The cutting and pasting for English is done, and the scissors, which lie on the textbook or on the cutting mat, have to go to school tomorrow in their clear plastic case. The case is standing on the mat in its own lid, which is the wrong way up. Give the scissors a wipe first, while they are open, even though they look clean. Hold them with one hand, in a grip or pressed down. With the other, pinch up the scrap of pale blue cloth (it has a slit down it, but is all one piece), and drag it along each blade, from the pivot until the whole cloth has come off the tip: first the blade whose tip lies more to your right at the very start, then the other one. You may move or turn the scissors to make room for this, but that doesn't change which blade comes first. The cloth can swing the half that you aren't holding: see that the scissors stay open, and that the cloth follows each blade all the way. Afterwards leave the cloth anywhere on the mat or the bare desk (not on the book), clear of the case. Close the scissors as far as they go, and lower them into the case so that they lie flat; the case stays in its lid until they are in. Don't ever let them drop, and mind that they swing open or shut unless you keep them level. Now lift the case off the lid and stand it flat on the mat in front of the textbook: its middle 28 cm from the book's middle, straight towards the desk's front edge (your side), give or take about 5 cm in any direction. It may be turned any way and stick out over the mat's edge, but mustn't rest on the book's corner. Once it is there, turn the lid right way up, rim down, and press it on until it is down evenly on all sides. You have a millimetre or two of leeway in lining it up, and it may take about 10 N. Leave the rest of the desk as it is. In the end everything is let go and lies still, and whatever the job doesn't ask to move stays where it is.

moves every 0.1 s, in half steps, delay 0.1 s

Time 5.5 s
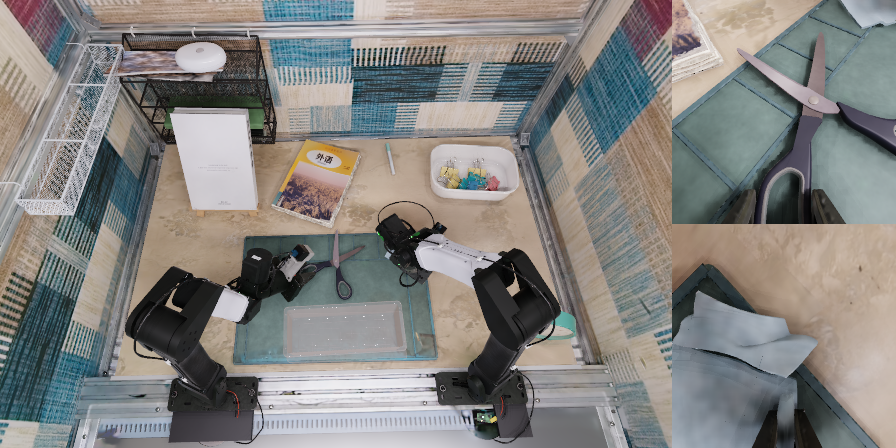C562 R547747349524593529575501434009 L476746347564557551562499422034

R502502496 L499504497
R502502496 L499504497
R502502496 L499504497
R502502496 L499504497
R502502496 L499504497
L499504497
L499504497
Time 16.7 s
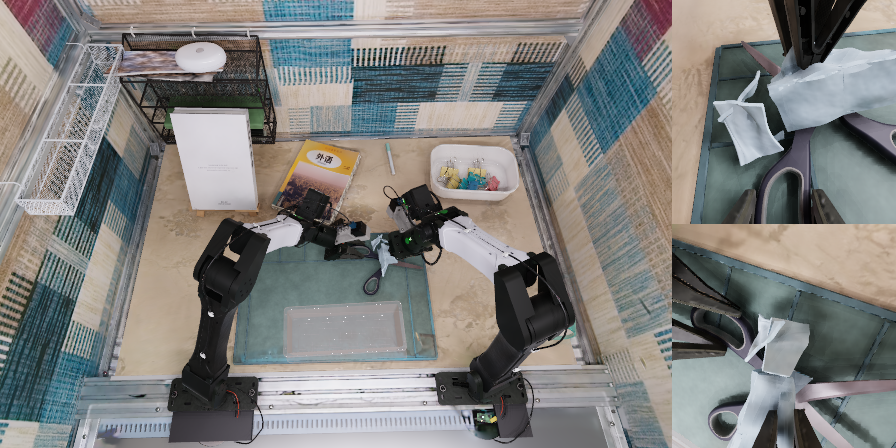C562 R532737355465592516590529534009 L513746360582556492489501401033

R557546538505496494492 L499510493
R567530540507496490492 L499510493
R573520546509494487492 L498510495
R583520553509496482492 L499510493
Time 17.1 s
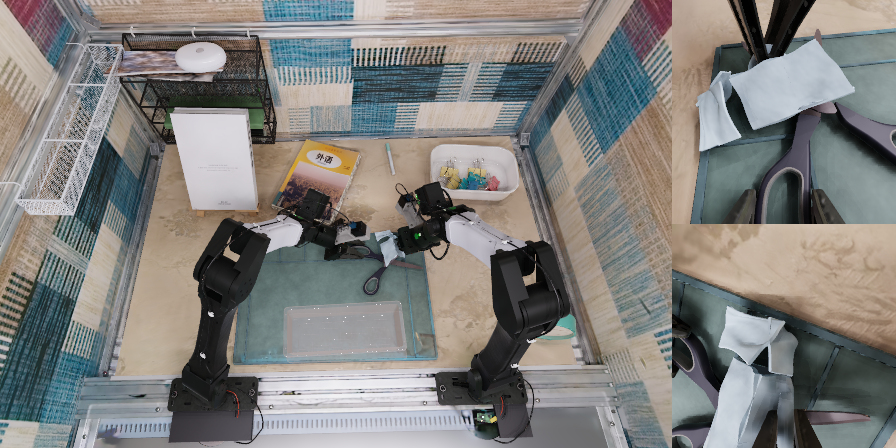C562 R539742362464591519590528535009 L513746360582556492489501401033

R589520551508496479492 L499510493
R590516547507496477492 L498510495
R592510544505496476492 L499510493
R591490541507496472492 L498508495
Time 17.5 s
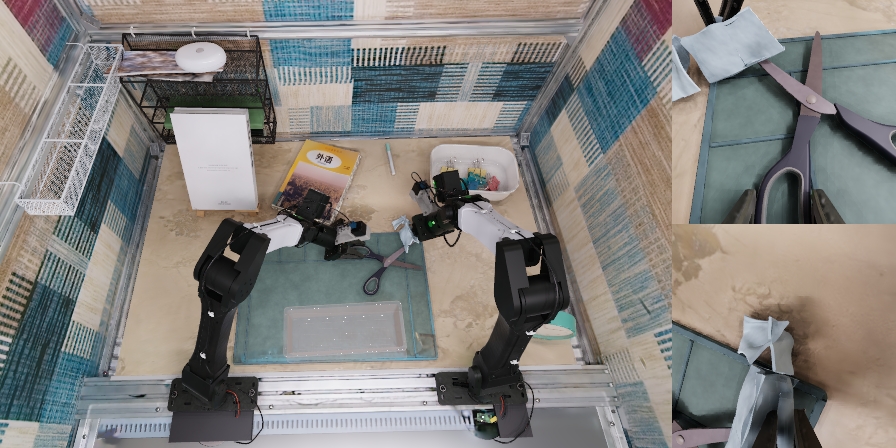C562 R550741373470592526591520536009 L513746360582556492490500401033

R585468540507496472492 L498508495
R573436532508496475492 L498510495
R568416525505496476492 L498508495
R547420487497490487492 L498508495
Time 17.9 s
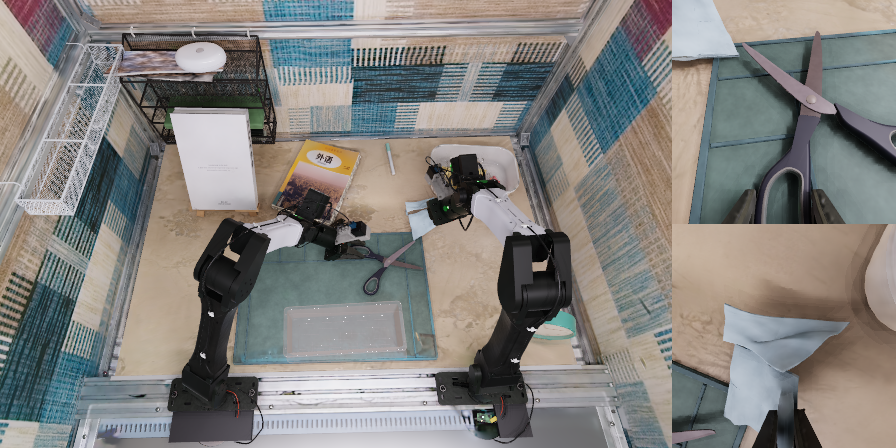C562 R561733383479592534592508537009 L513746360582556491489500401033

R529426456490482497492 L498510495
R498460405480468513492 L498508495
R473482375477456529492 L498508495
R489528405480464526492 L498508495
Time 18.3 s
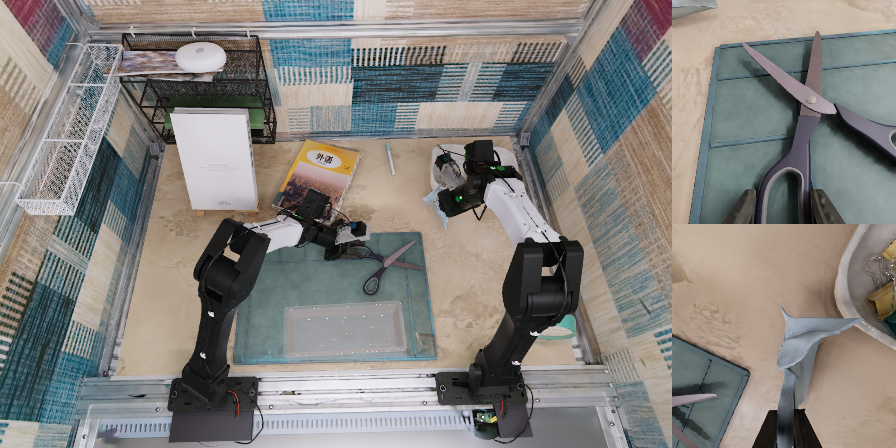C562 R564723380476592531589508545009 L513746360582556491489500401033

R515568447484476519492 L498508495
R538586490490486511492 L498508495
R547594513493490505492 L498508495
R549590518496492504492 L498508495
